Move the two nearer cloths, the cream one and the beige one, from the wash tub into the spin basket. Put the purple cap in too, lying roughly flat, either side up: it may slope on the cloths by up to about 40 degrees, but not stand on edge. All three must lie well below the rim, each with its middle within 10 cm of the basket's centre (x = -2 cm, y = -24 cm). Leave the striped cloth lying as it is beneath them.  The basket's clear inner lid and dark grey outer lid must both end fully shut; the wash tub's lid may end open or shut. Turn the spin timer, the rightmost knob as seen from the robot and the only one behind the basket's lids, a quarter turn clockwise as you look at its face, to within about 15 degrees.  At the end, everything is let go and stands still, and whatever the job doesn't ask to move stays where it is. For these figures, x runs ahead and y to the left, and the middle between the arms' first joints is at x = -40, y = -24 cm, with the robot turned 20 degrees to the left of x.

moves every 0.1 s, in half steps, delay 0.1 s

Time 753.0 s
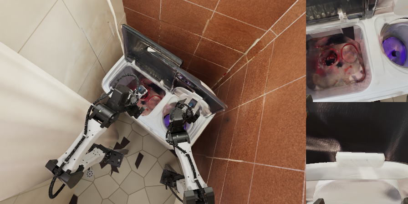C574 R555699305560536572578496438080 L484692307549577541565499424094

R499480508509500503500
R499490504
hold
hold
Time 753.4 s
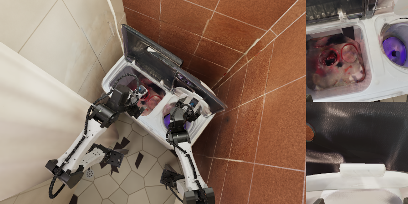C574 R555696306559532574578499437080 L484692307549577541565499424094

hold
R523512526
R546522553500500500500
R549528560
R534542557495498497500
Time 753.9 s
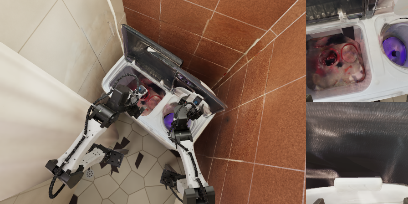C574 R562696311561531573576502435080 L484692307549577541565499424094

R508536535493494497500
R498524523496494499500
R497518515
R498520511
